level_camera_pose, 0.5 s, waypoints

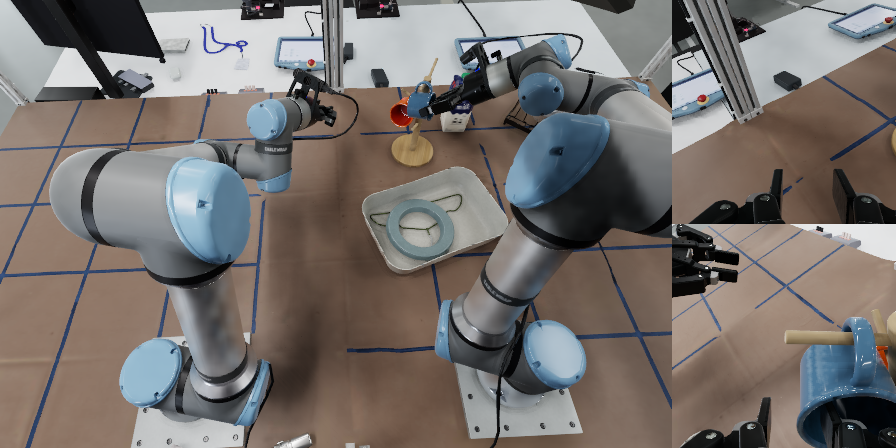R 226 680 749, -76 63 16, 46 35 82, 38. L -46 695 781, 33 56 76, 86 15 -49, 38. Camera 940, -2 86 51, 100 2 0
R556670437424563516546535582038 L488674445533556576586515451038

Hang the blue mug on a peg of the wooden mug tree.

R569648435423563515546536581038
